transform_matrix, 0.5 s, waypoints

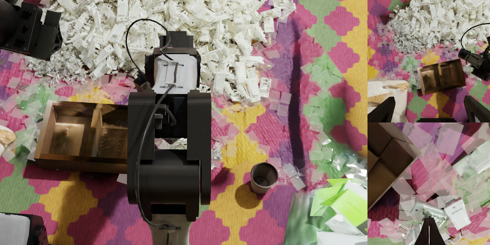R 315 -44 33, 1 0 -100, 86 -52 1, 3. L 273 175 319, 46 0 -89, 1 -100 1, 92. Camera -86 -175 870, 45 13 -88, 28 -96 0
right matrix: 0.516 0.857 0.011 0.315 0.857 -0.516 0.002 -0.044 0.008 0.009 -1.000 0.033; gripper: 0.003
left matrix: 0.887 0.010 0.461 0.273 0.012 -1.000 -0.001 0.175 0.461 0.006 -0.888 0.319; gripper: 0.092

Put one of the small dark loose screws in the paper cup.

right matrix: 0.685 0.718 0.118 0.315 0.722 -0.692 0.018 -0.075 0.095 0.073 -0.993 0.100; gripper: 0.000
left matrix: 0.887 0.010 0.461 0.273 0.012 -1.000 -0.001 0.175 0.461 0.006 -0.887 0.319
